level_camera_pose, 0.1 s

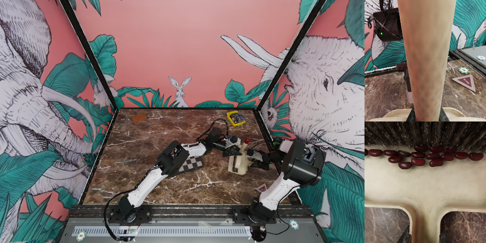R 432 854 384, -45 88 12, 29 2 96, 25. L 334 755 409, 94 11 -32, -32 0 -95, 20. Camera 874, 0 76 65, 100 0 0
R608714346455588512529502596025 L583689352594511468468500405020

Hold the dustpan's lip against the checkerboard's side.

R607714346454588512529503596000 L584697352594516469469495405000
